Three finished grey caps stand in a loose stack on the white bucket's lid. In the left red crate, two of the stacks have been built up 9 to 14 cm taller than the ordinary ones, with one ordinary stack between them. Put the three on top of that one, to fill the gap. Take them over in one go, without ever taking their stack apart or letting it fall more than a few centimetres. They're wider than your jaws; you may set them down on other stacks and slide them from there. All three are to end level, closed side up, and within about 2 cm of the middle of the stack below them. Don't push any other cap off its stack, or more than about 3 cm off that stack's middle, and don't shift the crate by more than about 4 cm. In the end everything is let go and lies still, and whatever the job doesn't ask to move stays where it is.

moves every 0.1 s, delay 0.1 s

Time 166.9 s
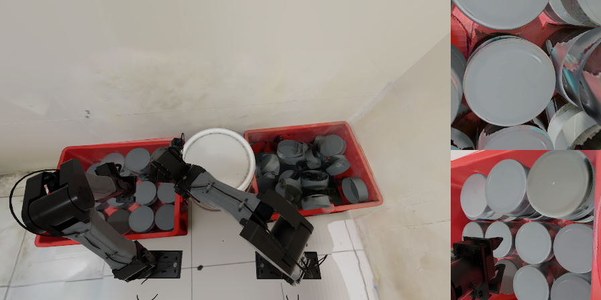C565 R449665307446575540583554511091 L401713300486596524497475597067

L498434491502501501519
L498434492502501501511
L495444498503501502506
L493454503504501503500
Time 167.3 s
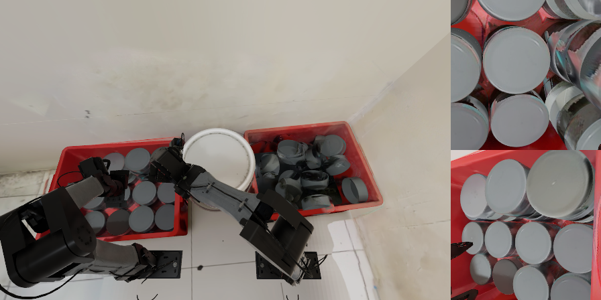C565 R449665307446575540583554511091 L402692296487597522497477597090

L494473501502501502500
L496487499
L496493499
L497493498
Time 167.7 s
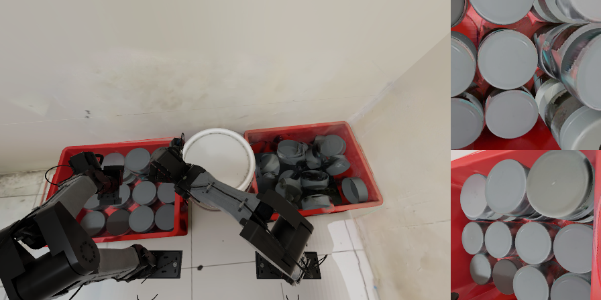C565 R449665307447575540583554511091 L402685297486596524497475597091

L497494498
L497493499
L496494500
L497495500
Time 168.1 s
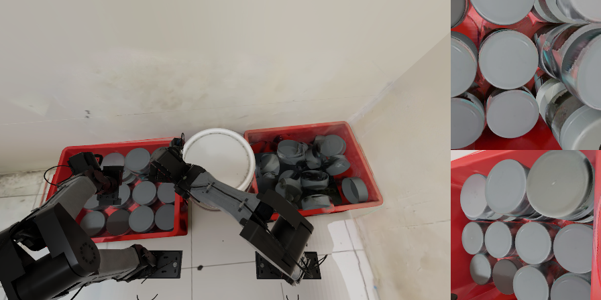C565 R449665307447575540583554511091 L401684297486596524498475597091

L498498500
hold
hold
hold
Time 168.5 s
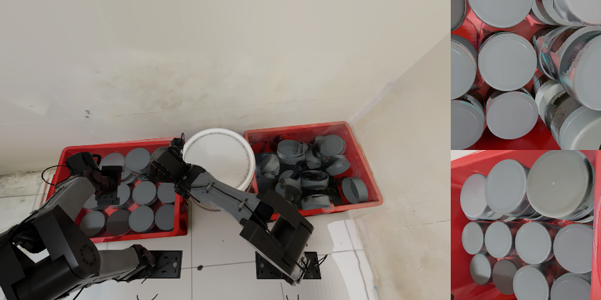C565 R449665307447575540583554511091 L401683296485596525498475597091

hold
hold
hold
hold
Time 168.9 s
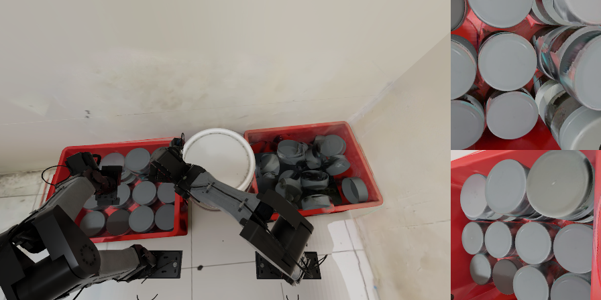C565 R449665307447575540583554511091 L401683296485596525498475597091

hold
hold
hold
hold
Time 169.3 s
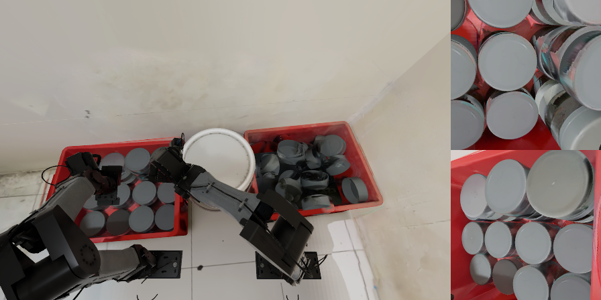C565 R449665307447575540583554511091 L401683296485596525498475597091

hold
hold
hold
hold
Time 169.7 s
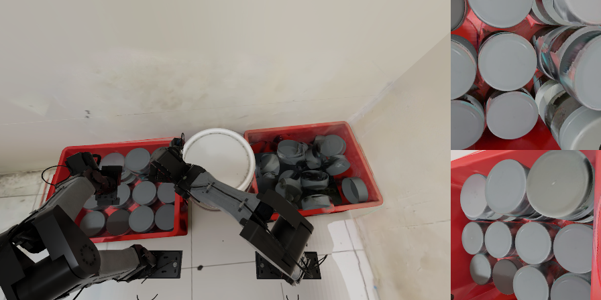C565 R449665307447575540583554511091 L401683296485596525498475597091

done
